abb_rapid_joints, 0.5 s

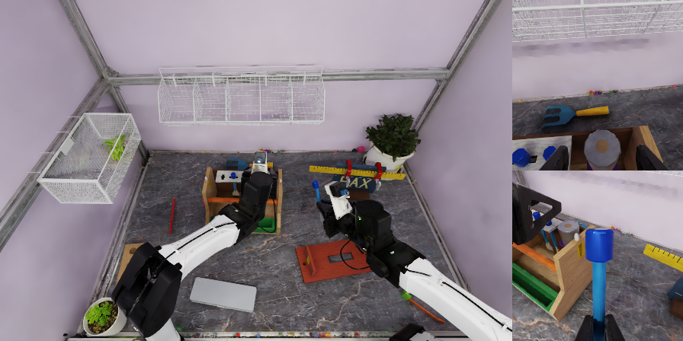R joints 28 67 43 2 -3 -1, 345 -118 221, 81 46 -37, 50 -87 0, 9. L joints -37 99 70 11 -29 -8, 460 55 233, 95 -12 -29, -13 -99 -1, 51. Camera -60 60 872, 64 1 -77, 0 -100 -2
T_ROB_R: MoveAbsJ [27.9,67.4,43.2,2.0,-2.9,-0.9], vmax, fine, tool0;
T_ROB_R: g_MoveTo 8.6;
T_ROB_L: MoveAbsJ [-37.5,99.0,69.9,10.7,-29.5,-8.5], vmax, fine, tool0;
T_ROB_L: g_MoveTo 50.9;

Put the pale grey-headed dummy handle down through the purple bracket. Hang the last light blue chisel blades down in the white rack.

T_ROB_R: MoveAbsJ [34.8,74.1,49.1,4.7,-15.9,-6.9], vmax, fine, tool0;
T_ROB_R: g_MoveTo 0.0;
T_ROB_L: MoveAbsJ [-32.2,80.0,82.3,-37.1,4.4,-17.3], vmax, fine, tool0;
T_ROB_L: g_MoveTo 50.8;
